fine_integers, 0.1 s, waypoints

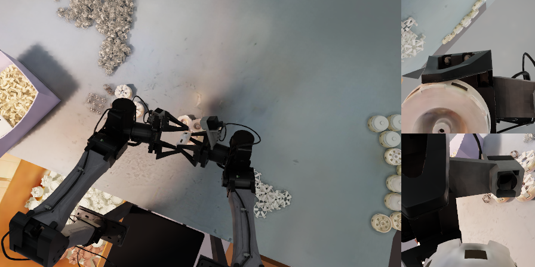R 410 50 185, -2 98 -19, 67 -13 -73, 63. L 412 65 207, 22 -95 -24, 70 -2 72, 92. Camera 383 -11 897, 9 4 -99, 36 -93 0
41019,4989,18508,-16682,-6597,-5073,6252,41168,6502,20701,16184,8488,-3658,9200

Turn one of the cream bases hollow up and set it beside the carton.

40992,4987,18508,-16653,-6628,-5125,5200,41282,6761,18901,16230,8933,-3897,9200
